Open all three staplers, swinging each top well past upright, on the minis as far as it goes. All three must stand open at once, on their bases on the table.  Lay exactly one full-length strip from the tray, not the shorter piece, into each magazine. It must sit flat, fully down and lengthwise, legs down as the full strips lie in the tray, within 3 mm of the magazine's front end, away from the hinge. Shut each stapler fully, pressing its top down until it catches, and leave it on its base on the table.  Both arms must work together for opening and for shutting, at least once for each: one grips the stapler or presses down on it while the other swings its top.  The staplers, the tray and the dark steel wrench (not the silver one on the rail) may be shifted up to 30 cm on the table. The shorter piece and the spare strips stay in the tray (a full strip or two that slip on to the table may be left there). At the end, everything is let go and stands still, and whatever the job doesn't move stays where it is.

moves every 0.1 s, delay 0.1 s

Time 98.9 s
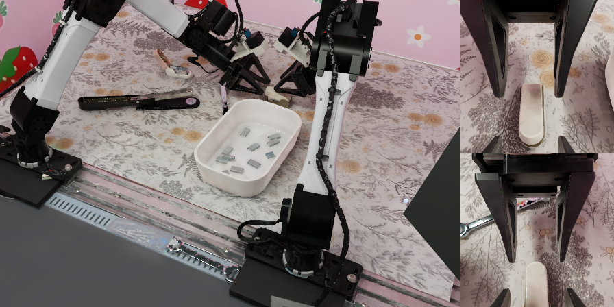C544 R528686498425558532540500592045 L522691502580547463458500409047

hold
R498509501502500503500 L505507498
R495518502503499507500 L510514496
R494522502503499509500 L514519495499499500500
R494523501503499509500 L515520496
R496512501503499506500 L515513500500497499500
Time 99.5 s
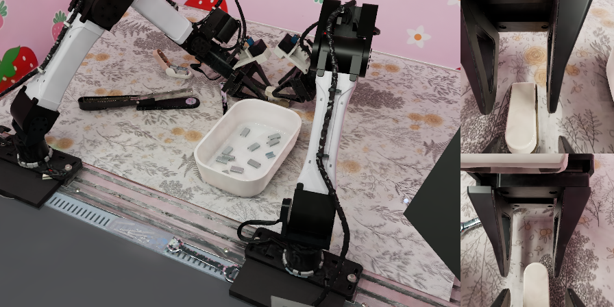C544 R527691499422554532539501592045 L524696499579547461457498410047

R498502502504500504500 L514506504501496498500
R500497502503500502500 L512500508502496498500
R500497501 L508499509502496500500
R500498500 L506499509501496501500
